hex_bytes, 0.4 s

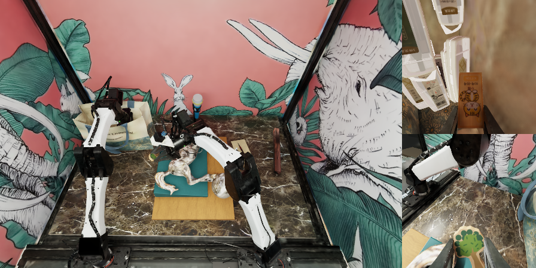R -180 687 451, -86 38 -35, -41 -8 91, 34. L -361 782 716, 10 90 42, -10 -41 91, 28. Camera 900, 0 77 64, 100 -1 0

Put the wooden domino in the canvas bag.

800800800800800800FFF7F980E7EA7EE800810920
